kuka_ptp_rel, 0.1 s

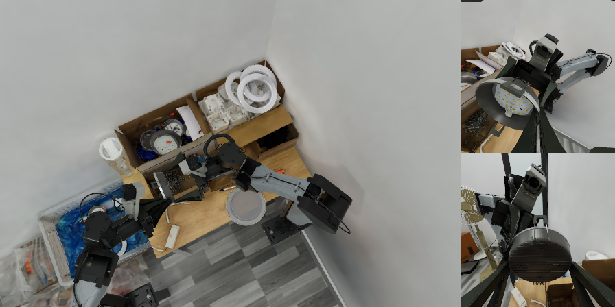R joints 32 77 37 46 -57 7, 225 -5 280, 3 100 5, 100 -2 -3, 89. L joints -38 58 49 -7 42 -19, 185 23 308, 15 -97 -20, -84 -24 49, 6. Camera -43 -59 1278, 27 -13 -96, -45 -89 -1

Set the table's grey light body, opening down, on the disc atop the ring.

R: GRIP(83.2)
L: GRIP(2.6)
